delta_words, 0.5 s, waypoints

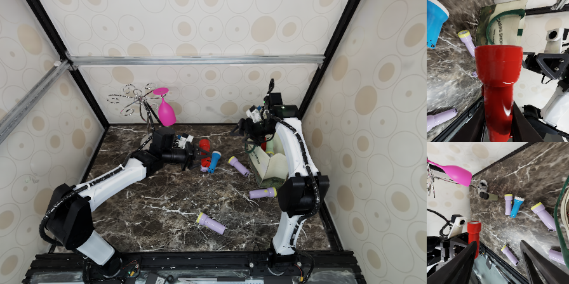R 110 600 530, -66 71 26, 74 67 5, 71. L -23 632 447, 91 37 19, 35 -93 12, 35. Camera 878, 1 77 64, 100 -1 0

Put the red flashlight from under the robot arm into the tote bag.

R left 56 up 15 near 1 tipaway 3 ccw 2 tipleft 12 close 1 L right 55 up 22 away 27 tipaway 15 cw 4 tipright 13 close 15
